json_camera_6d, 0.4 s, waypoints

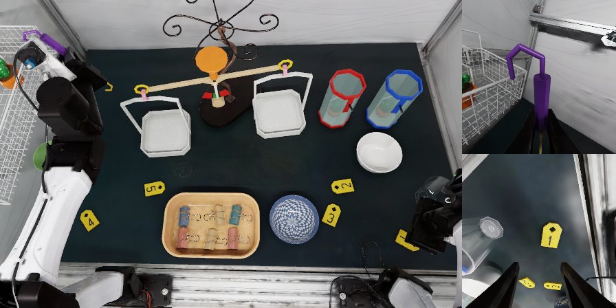R 445 177 768, 11 31 94, -44 87 -24, 60. L -334 -201 655, -38 -84 38, 87 -46 -16, 14. Camera 876, -7 -39 -92
{"right": {"position": [0.445, 0.177, 0.768], "rotation": [0.894, 0.386, -0.228, -0.435, 0.869, -0.236], "gripper": 0.060}, "left": {"position": [-0.334, -0.201, 0.655], "rotation": [-0.313, -0.274, -0.909, 0.871, -0.465, -0.159], "gripper": 0.014}}

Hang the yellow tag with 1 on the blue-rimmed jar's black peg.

{"right": {"position": [0.445, 0.195, 0.774], "rotation": [0.860, 0.451, -0.240, -0.508, 0.805, -0.308], "gripper": 0.060}, "left": {"position": [-0.334, -0.201, 0.655], "rotation": [-0.313, -0.277, -0.909, 0.872, -0.464, -0.159], "gripper": 0.000}}
